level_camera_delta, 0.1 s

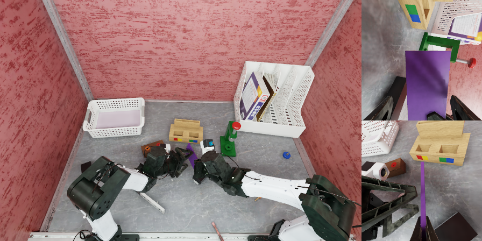R 87 775 419, -41 62 67, 91 31 27, 6. L 49 794 442, 80 36 48, 25 -93 28, 77. Camera 884, 2 77 64, 100 -2 0

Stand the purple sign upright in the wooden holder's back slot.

R500499500500500500494 L507494509502499498501
